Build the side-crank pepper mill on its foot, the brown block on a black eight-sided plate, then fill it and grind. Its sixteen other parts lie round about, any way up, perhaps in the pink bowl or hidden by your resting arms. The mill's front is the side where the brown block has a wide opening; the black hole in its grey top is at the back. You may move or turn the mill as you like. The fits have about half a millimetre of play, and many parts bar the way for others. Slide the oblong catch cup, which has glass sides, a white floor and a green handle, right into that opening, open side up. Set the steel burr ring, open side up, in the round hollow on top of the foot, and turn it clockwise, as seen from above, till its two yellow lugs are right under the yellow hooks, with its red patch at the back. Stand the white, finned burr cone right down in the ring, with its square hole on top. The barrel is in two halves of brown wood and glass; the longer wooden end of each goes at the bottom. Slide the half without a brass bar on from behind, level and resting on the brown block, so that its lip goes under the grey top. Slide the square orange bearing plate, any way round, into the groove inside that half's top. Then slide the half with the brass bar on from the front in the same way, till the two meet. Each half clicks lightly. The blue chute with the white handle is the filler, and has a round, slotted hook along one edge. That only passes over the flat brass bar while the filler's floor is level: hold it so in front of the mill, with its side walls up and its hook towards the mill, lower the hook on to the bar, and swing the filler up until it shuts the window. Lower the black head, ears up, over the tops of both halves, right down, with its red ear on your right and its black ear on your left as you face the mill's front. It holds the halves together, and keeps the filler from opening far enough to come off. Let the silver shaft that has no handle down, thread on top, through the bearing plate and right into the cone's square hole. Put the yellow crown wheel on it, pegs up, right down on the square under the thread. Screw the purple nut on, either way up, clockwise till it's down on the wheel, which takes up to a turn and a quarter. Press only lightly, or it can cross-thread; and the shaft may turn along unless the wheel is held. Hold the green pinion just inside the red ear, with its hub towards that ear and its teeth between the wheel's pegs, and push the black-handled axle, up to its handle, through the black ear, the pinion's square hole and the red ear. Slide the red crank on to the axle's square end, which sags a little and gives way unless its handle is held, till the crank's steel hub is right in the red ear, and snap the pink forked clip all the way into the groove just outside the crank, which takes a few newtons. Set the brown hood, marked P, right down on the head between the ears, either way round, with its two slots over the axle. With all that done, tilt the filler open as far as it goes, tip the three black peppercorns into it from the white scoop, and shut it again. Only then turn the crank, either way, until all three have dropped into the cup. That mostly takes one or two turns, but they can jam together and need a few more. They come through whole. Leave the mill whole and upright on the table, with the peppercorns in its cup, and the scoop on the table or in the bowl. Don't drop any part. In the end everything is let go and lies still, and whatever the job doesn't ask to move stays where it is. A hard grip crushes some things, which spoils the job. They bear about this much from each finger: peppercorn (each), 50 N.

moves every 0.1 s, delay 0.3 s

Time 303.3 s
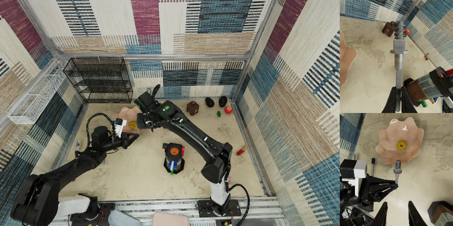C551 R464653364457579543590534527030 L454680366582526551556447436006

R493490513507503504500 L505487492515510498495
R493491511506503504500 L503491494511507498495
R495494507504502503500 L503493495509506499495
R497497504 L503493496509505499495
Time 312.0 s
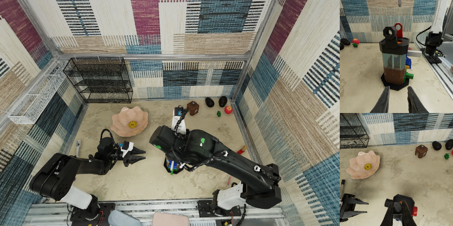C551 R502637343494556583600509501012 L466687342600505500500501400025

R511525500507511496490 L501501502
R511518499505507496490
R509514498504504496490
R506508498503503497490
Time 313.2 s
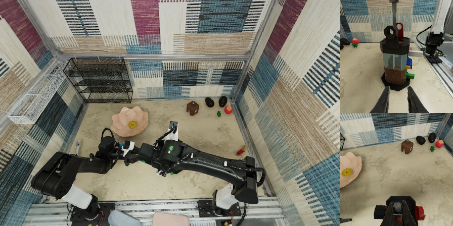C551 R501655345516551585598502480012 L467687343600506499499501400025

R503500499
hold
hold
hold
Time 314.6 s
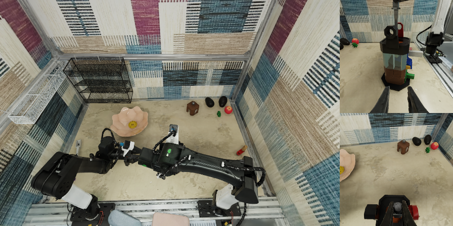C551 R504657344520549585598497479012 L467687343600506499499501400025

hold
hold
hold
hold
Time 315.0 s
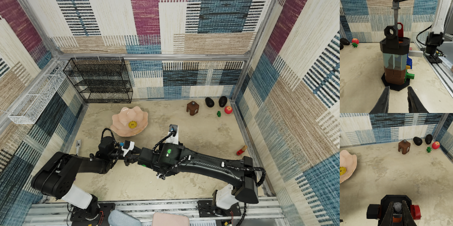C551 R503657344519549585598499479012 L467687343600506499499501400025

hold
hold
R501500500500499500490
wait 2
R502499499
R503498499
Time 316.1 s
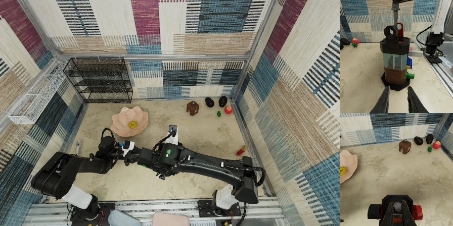C551 R502658344518549585598499480012 L467687343600506499499501400025

hold
hold
hold
R500502500499500499490
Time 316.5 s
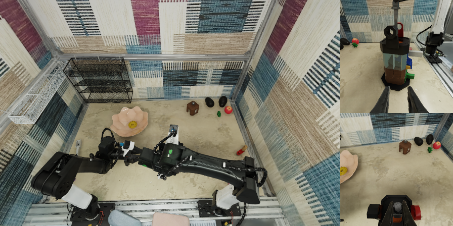C551 R503657344518549585598499480012 L467687343600506499499501400025

R499504500
R500506501
R500508501499501499490
R500512501
R499513500
R499516500
R499516500
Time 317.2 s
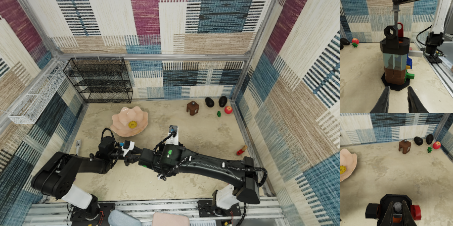C551 R503659344518549585598498481012 L467687343600506499499501400025

R499515500
R498514499
R499515499
R499515499
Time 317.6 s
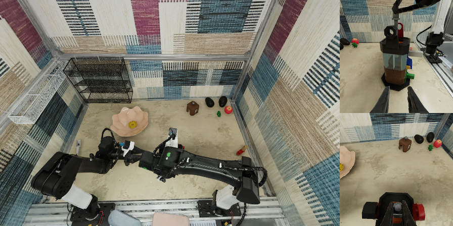C551 R503664344518549585598497481012 L467687343600506499499501400025

R499515500
R499514500
R499514500
R499515500
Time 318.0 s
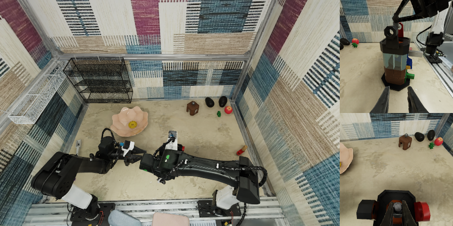C551 R503669344519549585598496480012 L467687343600506499499501400025

R499515500
R499515500
R499515500
R499515500
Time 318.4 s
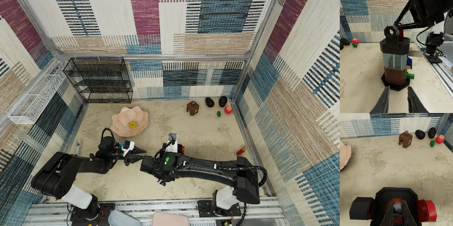C551 R503673344519549585598496480012 L467687343600506499499501400025

R499514500
R500514500
R499510499
R499507499
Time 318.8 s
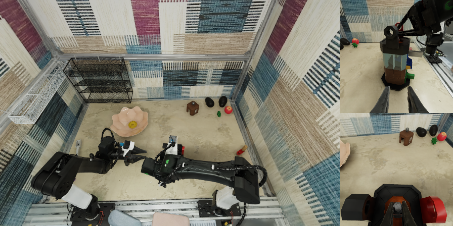C551 R503677344518549585598498480012 L467687343600506499499501400025

R499504499
R500504500
R500504500
R500504500
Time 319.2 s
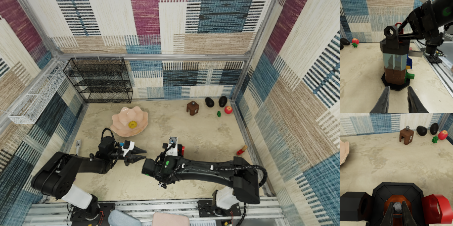C551 R503679344518549585598498480012 L467687343600506499499501400025

R500504500
R500504500
R499504499
R499504499
R500503499
R500502500
R500502500
R500502499
R499502499
R500502499
R500502500
R500502500
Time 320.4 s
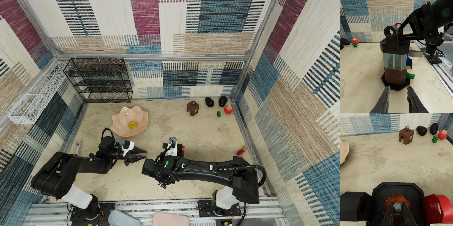C551 R503680344518549585598498480012 L467687343600506499499501400025

R500502499
R499502499
R499502499499499500514
R500502500499499500514
R500502500499499500512
R500497500
R499497500
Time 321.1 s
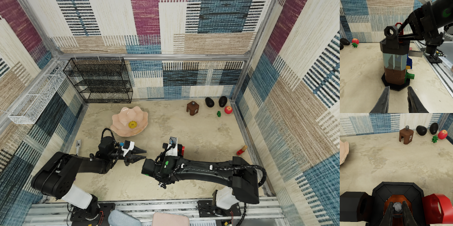C551 R503680344519549585598498480019 L467687343600506499499501400025

R499497500
R500496499
R500495497
R499492493
R499489488501501501500
R497484481
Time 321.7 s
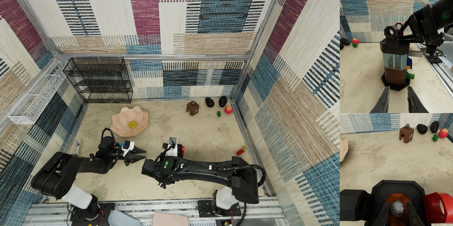C551 R503681344518550585598498480025 L467687343600506499499501400025

R496480478
R499481482502502500500
R503483486502503499500
R505487492503503499500
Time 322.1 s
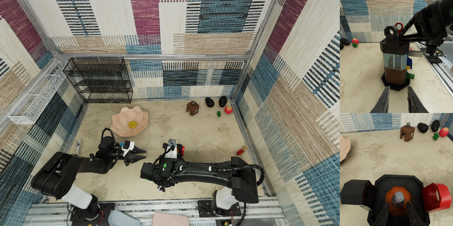C551 R501679340517551584598498481025 L467687343600506499499501400025

R504489496503502499500
R503491498503501499500
R502491499
R501491500
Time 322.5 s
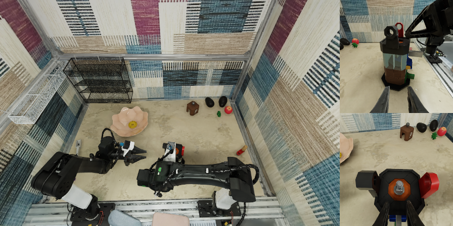C551 R500677336518551584598499480025 L467687343600506499499501400025

R501491500
R500491500
R500493501
R500495502
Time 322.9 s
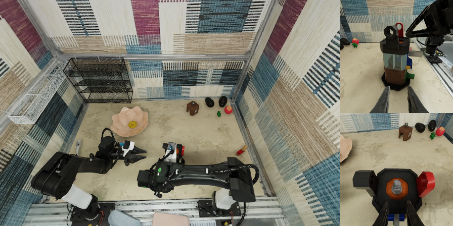C551 R501677335519551584598498479025 L467687343600506499499501400025

R500497502
R500498502
hold
hold
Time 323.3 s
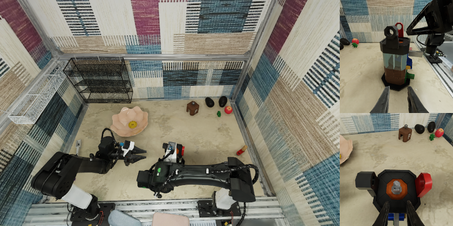C551 R501675335519550584598498479025 L467687343600506499499501400025

hold
hold
hold
R499496498499499500500 L496500508497495502539
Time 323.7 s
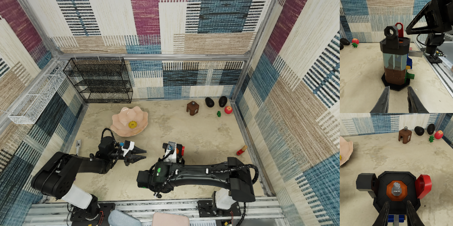C551 R501675335519549585598498479025 L467687343600506499499501400025

R499492495499497501500 L492501516495490504539
R500480487498491501500 L482503535488477509533
R503470480497485501500 L474505551482467514514
R511466474496479501500 L468509562477459518507
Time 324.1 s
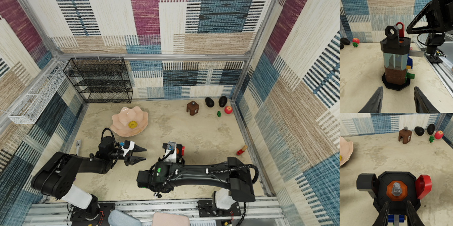C551 R501674335518549585598499480025 L467687344600507502502500400063

R518468471495476500500 L466515564472456520500
R524479469494473498500 L465523562468454520500
R527491468493471495500 L462527560467453520500
R523500474493476493500 L459529559467451520500
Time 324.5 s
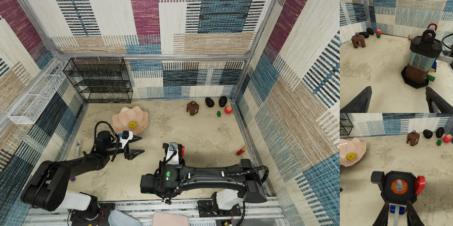C551 R501663328500549587600505498025 L460684361592521533535491407076

R516503481494482493500 L457532559466449521500
R507508489496489493500 L458540552466450521500
R502511492496493494500 L457546544467451520500
R501511494496496495500 L458548535470454519500
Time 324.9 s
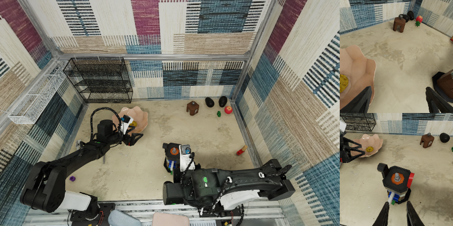C551 R508657321479551583598507520025 L452685379569544558570482431076

R501509495496497497500 L459546530472456519500
R501508495496497498500 L463540523476461517500
R500508496497497498500 L466533517479465515500
R500507496497498499500 L470532510484473512500
